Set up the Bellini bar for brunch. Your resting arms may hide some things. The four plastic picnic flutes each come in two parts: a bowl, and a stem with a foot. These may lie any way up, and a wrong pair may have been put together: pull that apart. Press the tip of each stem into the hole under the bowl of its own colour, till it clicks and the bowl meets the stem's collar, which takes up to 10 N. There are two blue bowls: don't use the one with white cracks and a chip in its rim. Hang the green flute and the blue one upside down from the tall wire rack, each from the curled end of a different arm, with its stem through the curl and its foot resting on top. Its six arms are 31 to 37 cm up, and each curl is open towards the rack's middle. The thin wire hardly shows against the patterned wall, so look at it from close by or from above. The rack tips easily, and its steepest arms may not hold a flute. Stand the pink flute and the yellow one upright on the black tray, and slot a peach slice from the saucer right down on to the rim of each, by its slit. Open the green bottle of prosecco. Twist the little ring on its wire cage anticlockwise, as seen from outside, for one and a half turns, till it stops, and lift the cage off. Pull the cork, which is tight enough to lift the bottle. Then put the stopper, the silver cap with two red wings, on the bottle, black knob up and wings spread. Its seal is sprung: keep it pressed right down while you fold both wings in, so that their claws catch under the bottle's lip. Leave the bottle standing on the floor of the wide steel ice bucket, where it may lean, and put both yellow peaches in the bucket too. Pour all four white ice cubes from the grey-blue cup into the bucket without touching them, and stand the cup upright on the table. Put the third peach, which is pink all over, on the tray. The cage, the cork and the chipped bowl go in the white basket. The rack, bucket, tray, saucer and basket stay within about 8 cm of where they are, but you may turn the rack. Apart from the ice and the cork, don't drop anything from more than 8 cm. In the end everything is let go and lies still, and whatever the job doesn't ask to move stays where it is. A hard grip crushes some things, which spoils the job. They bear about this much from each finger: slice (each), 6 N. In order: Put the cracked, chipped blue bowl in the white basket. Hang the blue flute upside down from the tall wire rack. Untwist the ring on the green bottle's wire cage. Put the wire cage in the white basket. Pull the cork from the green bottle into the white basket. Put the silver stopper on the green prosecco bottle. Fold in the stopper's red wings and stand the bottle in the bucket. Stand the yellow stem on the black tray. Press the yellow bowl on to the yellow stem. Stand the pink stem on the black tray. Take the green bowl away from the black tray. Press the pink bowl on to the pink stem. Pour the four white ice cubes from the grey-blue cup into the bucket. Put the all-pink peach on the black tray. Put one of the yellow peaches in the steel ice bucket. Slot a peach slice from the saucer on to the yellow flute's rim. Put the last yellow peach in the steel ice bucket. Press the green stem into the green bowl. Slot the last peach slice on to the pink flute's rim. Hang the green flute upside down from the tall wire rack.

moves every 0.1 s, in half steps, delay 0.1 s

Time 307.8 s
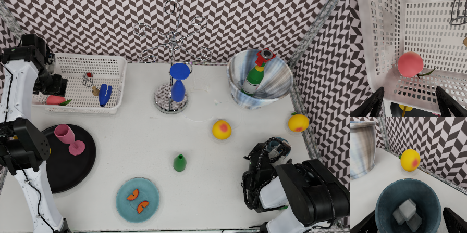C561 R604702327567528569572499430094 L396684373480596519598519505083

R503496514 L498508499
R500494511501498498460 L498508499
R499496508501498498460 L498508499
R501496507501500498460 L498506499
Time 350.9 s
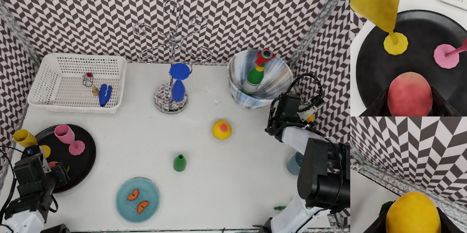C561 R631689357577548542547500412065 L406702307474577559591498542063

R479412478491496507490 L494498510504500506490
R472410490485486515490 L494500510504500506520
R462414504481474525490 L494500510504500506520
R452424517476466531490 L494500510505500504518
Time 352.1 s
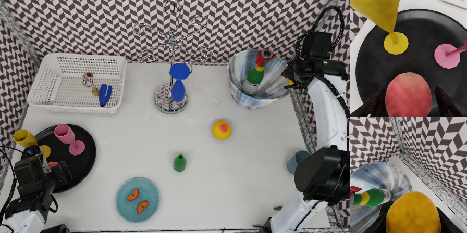C561 R612656377535578552577506437065 L406702306474577558591499542081

R422568522461458536490 L504428484505500504500
R436580513467466527490 L508428482
R449580509474476520490 L510438476
R464554498482486512490 L536462470488512502460
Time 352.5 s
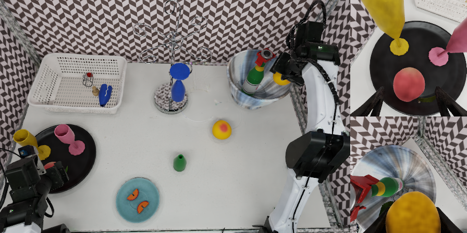C561 R603665383516588545585510449065 L408690303473574562591498542081

R476526496491490507490 L561486469481524503460
R483512493494494504490 L559500473481524503470
R488506493497496503490 L558504470482524506491
R490506494497496503490 L558498470484524506495
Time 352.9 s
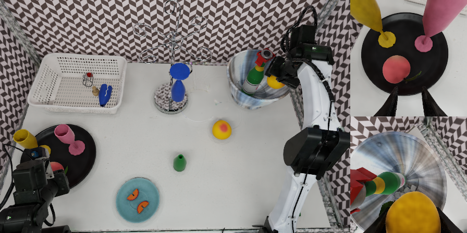C561 R601668383513589543586511451065 L418690298483580557596501527034

R490506494497496503490 L552490478488522508500
R490506494495496502490 L554488479489522506500
R492506492 L555490477488520508500
R492504492 L549492481489516506500
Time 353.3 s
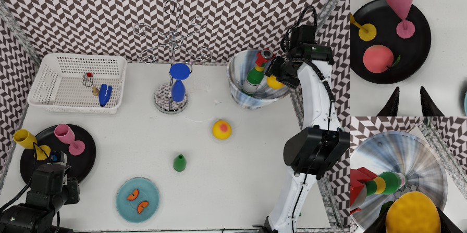C561 R601668383513589543586511451065 L430690293493585553600504507034

R492506494 L553494481486518507500
R492504494 L556494480486516507500
R492506494 L552490485491516507500
R492506494 L559490483490518504500
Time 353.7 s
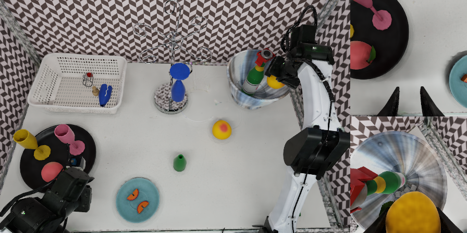C561 R601668383513589543586511451065 L442691287499590544599507488034

R492508494 L561490484490518504500
R492508494 L557490487492518503500
R492508494 L567492485490522502500
R492508494 L572492482488524502500
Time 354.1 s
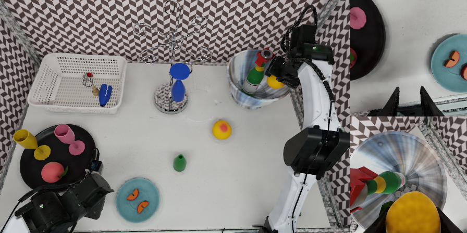C561 R601668383513589543586511451065 L450691283502593537597508475034

R492508494 L570490483489522500500
R493508495 L578492480487526499500
R494506498 L582494475486528498500
R494504498 L576494478486526496500
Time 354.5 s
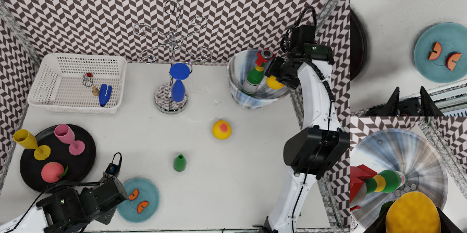C561 R601668383512590542587511452065 L460691279504596528591508460034

R496504498 L578498478486526496500
R496502498 L575502481486526496500
R496502498 L577502482489528495500
R496502498 L564502487492524494500
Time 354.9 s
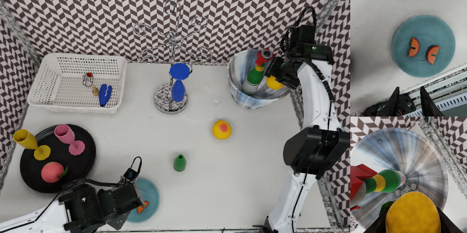C561 R601668382512590542587511452065 L470691276505598518586505449034

R496504498 L551510493494520493500
R496504498 L539516499497516497500
R496502498 L534520501497516497500
R496504498 L530522502499514497500
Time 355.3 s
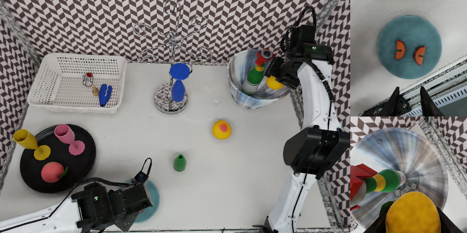C561 R601668382512590542587511452065 L474693274507599514583502444034

R496504498 L525522502499512497500
R496504498 L521526502498512499500
R496502498 L517530501497512501500
R496502498 L517530501497512501500
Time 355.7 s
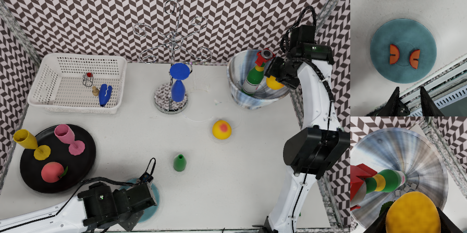C561 R600668382512590542587511452065 L477695274509599513580500440034

L515524500500510500500
L513518501500508500500
L508514501
L506512502
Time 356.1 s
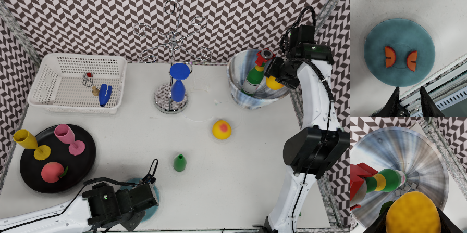C561 R600668382512590542587511452065 L478696274510599512579499439034

L506512500
L506512500
L504512502
L506512502
L506512502
L506512502
L506512502
L506512502
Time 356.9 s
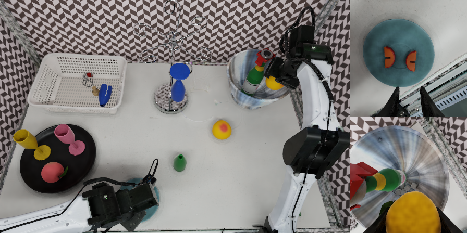C561 R600669382512590541587511452065 L478697274510599511578499438034

L504510502
L502506501
hold
hold
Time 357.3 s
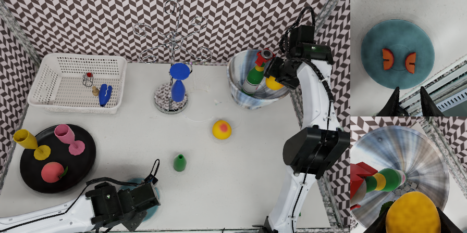C561 R600669382512590541587511452065 L479698274510599511578499437034

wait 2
R500516504 L504514506502506501500
R498532510 L508526512499512502500
R497546512 L510534513499514502500
R496552514 L514534514500512500500
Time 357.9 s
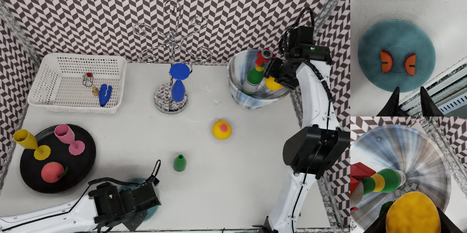C561 R600672383511591540587510452065 L479701275508599511575501434034

R498544516 L513530510502508496500
R499532519507502499490 L514526508502504494500
R500520515507502499490 L510516506
R500518511506502500490 L510514506
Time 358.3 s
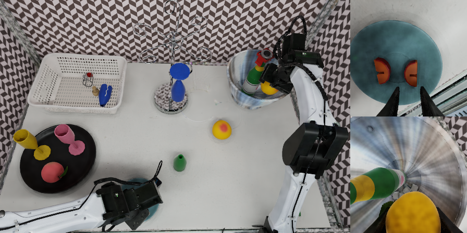C561 R599679384511591540588510453065 L480706276509599511573501431034

R501514509506502500490 L510514506
R501516507 L508516506
R500508504 L507512505
R500506506 L505504504
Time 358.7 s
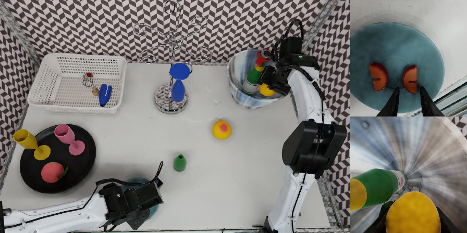C561 R599682385511591540588510453065 L481709276510599511573501431034

R500508506 L505500504
R498514504
R499512502
R497508501
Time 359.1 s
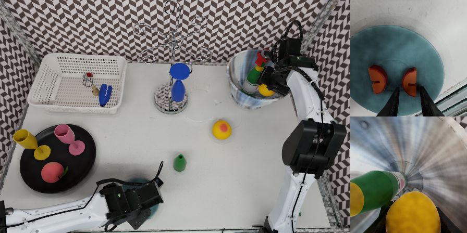C561 R599684385511591541588510453065 L481709277510599511573500431034

hold
hold
hold
hold
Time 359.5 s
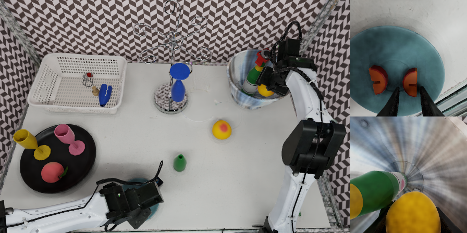C561 R599684386511590541588511453065 L481709277511599511573500432034

hold
R502496496
R502496494
R502496494
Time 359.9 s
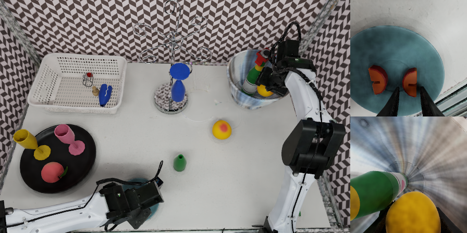C561 R598685386511590542588511453065 L481709277511599511573500432034

R502496494
R502496494
R502496494
R502496494
R502496494
R502496494 L503500503
R502496494
R502496494
R500498494498502499514 L504498502500502500485
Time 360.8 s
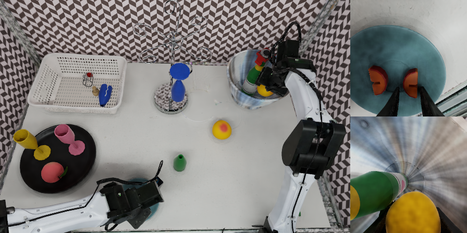C561 R598685386511590542587511453065 L481709277510599511573500432034

R500498496498500499512 L504496502500502500485
R500498496498500499511 L504496502500500500492
R502502494 L504496502
R502504494 L504496502
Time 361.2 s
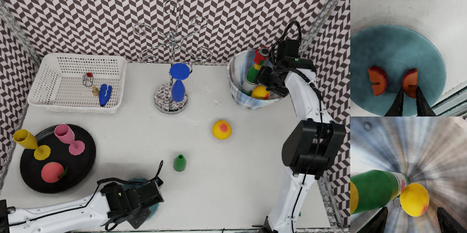C561 R598684386511590543587512453076 L481709277510599511573500431020

R502504494 L504496502
R502504496 L504496502
R502504496 L506496502
R502504496 L506496502
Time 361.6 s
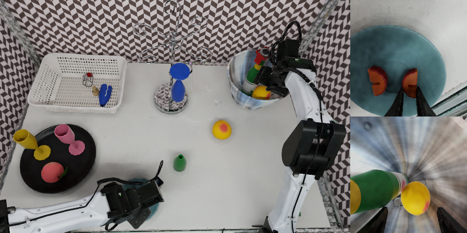C561 R598684386511590543587512453076 L481709277510599511573500431020

R502504496 L506496502
R502504496 L504496502
R502504496 L504496502
R502504496 L504496502
R500504496 L502496501
R502504496 L502496501
R502504496 L502496501
R502504496 L502496501
R502504496 L502496501
R502504496 L502496501
R502504496
R502504496
R502504496
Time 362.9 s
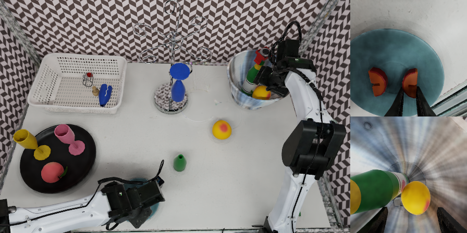C561 R598684386511590543587512453076 L482709277510599511573500431020

R501502498
R502486494 L500474500
R504468491 L500448500
R506448490 L484422506509502504500
R508434490 L463412511518504510500
R512426496507500499500 L430430518525506519500
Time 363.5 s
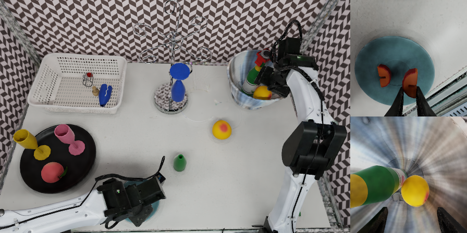C561 R597680383511591539587510452076 L482698279513598514573501432020

R514430497507500499500 L407450526528508527500
R515434495505500498500 L401466530530510532500
R487446484508488497518 L398472536532510533500
R460466472509478495518 L397474539532510533500
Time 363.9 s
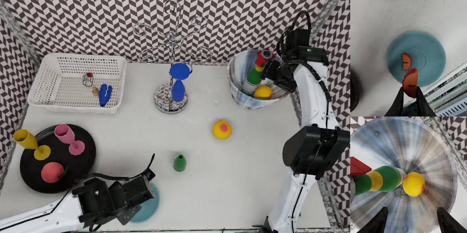C561 R599670381511591540587511452084 L472690282506596527570516431020

R440482462507472494510 L395478539532510533500
R428472470516468494500 L393480538532512533500
R423464483524464495500 L396482537533512535500
R426470485526466496500 L398482538533512535500
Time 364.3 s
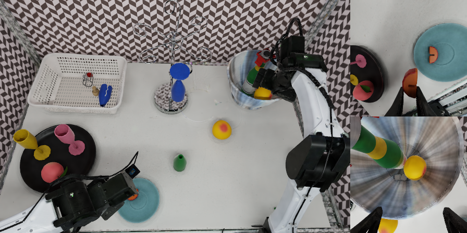C561 R589672369508593536593506463094 L458684288497591542566533433020

R431478484525466497500 L401480539533514535500
R432486482525466497500 L403480542531514535500
R433492479525466497500 L407478541532514533500
R436494478525466497500 L411478543532514533500
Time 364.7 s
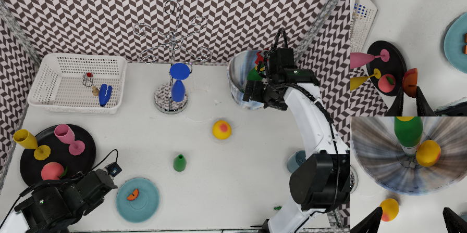C561 R580673360505592539597505478094 L443680293488582555560550438020

R438494478525466497500 L416476545532516533500
R438496478526466500500 L422474548532518533500
R441502475524464499500 L427472550532520533500
R442506474524464499500 L435472551531524530500
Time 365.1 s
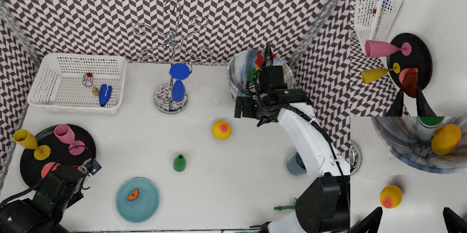C561 R572677349500591542600503493094 L427676298478570567553567448020

R442506474524466499500 L443468554532528528500
R443512476525466502500 L449464559533532529500
R444518479525466502500 L454458563536536528500
R448522480525466502500 L457454567538538529500
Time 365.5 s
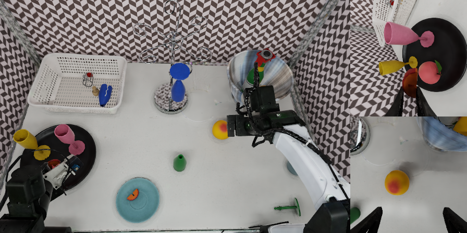C561 R565683339495589545600501509094 L412674302470560574545578456020

R452526506523470503500 L456450569540538528500
R457528530524474504500 L456446570542538530500
R463528547524478506500 L454448570542538530500
R470518546520484504500 L450446568542536530500
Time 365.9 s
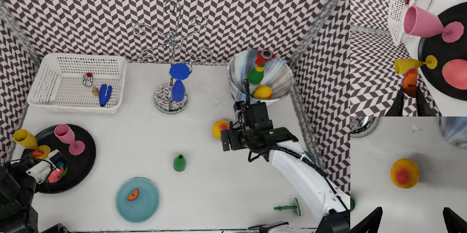C561 R561691335491588547598499520094 L401670308469546583534587465020

R474504541517488505500 L447442565545534532500
R476490536517490507500 L447438560544530534500
R479488530515492506500 L448442557546528536500
R481492525511492505500 L453442550544526535500
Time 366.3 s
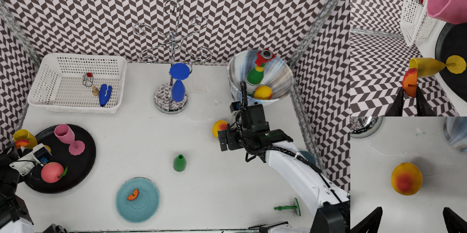C561 R560692338490586549597499522094 L389667316473531591525594475020

R483494521508494506500 L459446541540522534500
R483494521508494506500 L467448532536518532500
R483494521508494506500 L480450522532516528500
R483494521508494506500 L492468514525512523500
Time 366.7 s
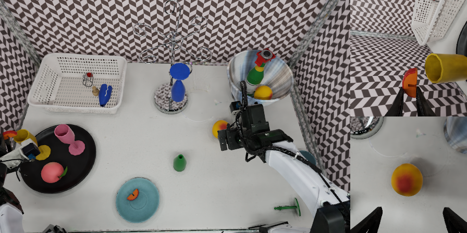C561 R560692338490586550597499523094 L381665321476517596515598486020

R483494521508494506500 L501484507518510518500
R483494521508494506500 L505498504516508513500
R485494520509494504500 L506506502513506510500
R489494515507496503500 L502508501512506507500
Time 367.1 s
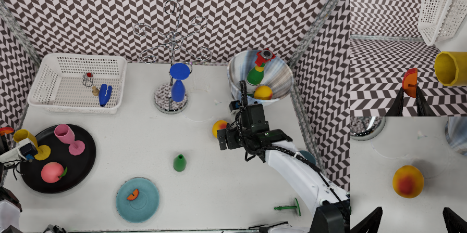C561 R559692339488585551597500524094 L379665323478510597509599492020

R494494510 L503508499510504506500
R496498505 L503506499510504506500
R497498503 L505502498508504506500
L507500499507504505500
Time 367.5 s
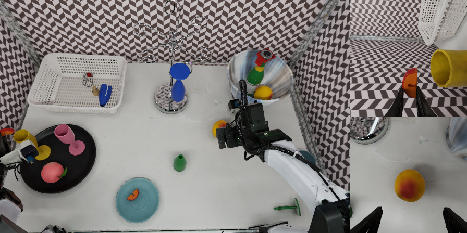C561 R558691340487584552597500525094 L379667323479508598507600494020

L508496497507502505500
L508500497506502502500
L509504495
L508506497
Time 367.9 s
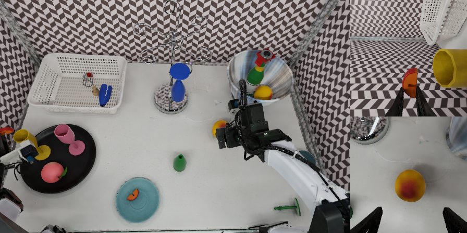C561 R558691340487584552597500525094 L379665323479505598505600496020

L509506495
L508506497
L508506497
L508506497
L508506497
L508506497
L508506497
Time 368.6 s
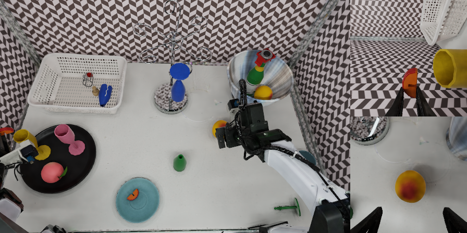C561 R558691340486584553597500525094 L379665323479505598505600496020

L508506497
L505502498
hold
hold
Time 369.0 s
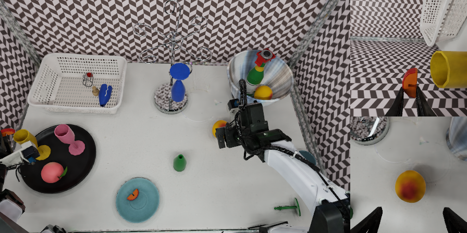C561 R558691340486584553597500525094 L379666323480505598506600496020

hold
hold
R494518515 L503508499
R490534530 L503514499501502503500
R490532528 L503514499
